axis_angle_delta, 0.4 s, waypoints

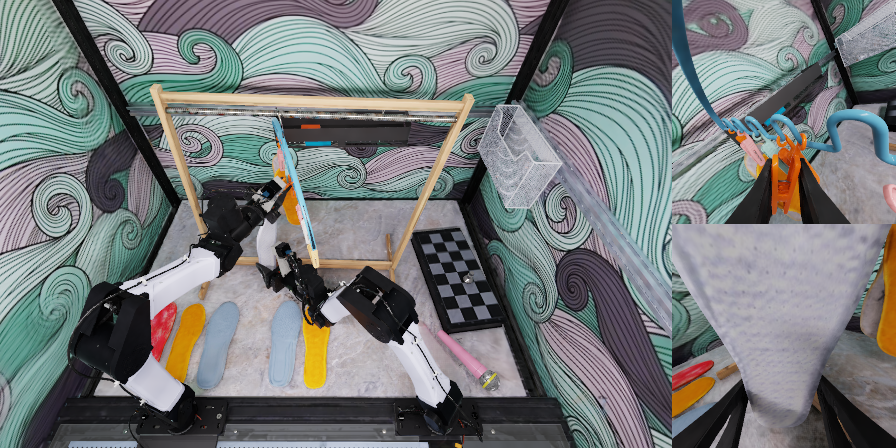R 382 137 124, 66 75 -2, 74 -66 -13, 63. L 466 73 341, 80 -59 10, -46 -71 -54, 24. Camera -129 -61 880, 65 0 -76, 0 -100 0

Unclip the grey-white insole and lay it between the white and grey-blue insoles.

right position: -4.9 1.5 -2.4; rotation: -0.39 0.83 -0.39 18.6; gripper: 6.0
left position: -0.1 0.3 -0.8; rotation: -0.29 0.95 0.12 1.1; gripper: 2.3
